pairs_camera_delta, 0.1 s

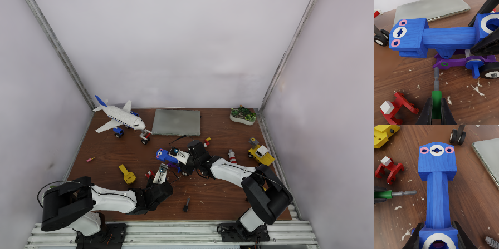R -38 186 889, -63 13 77, 38 -81 44, 36. L -118 254 872, 14 -33 93, 96 29 -4, 12. Camera 896, 1 -63 -78

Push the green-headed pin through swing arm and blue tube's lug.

R: position x=-2 y=+4 z=+8 rotation rx=-5.9 ry=-2.4 rz=+0.7 grip=-15 | L: position x=+0 y=+0 z=+0 grip=-12
